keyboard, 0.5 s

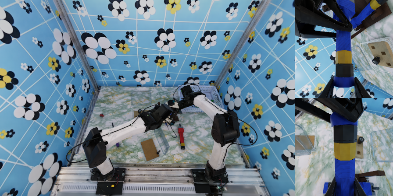R 133 725 485, -82 57 -4, -19 -20 96, 26. L 63 663 453, 11 56 82, -50 74 -45, 30. Camera 896, 0 77 64, 100 0 0

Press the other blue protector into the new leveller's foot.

R> a6 r3 s4 q1 j1 x25 L> d2 f1 s1 k1 e1 z16
